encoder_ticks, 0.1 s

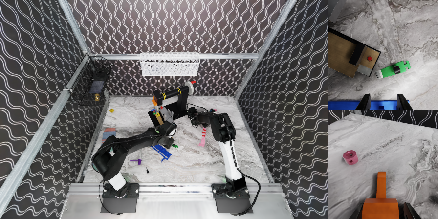R joints 18 141 94 -30 65 77, 491 -299 12, 37 -83 -42, -91 -41 0, 47. L joints -45 95 58 -27 0 -6, 271 36 76, 31 -31 -90, -63 -78 5, 34. Camera -125 62 900, 63 0 -78, 0 -100 0
2258,3651,3116,1702,2782,2919,47,1541,3124,2708,1739,2052,1978,34

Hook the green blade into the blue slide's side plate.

2258,3651,3116,1702,2782,2919,47,1523,3260,2917,1482,2066,1942,34
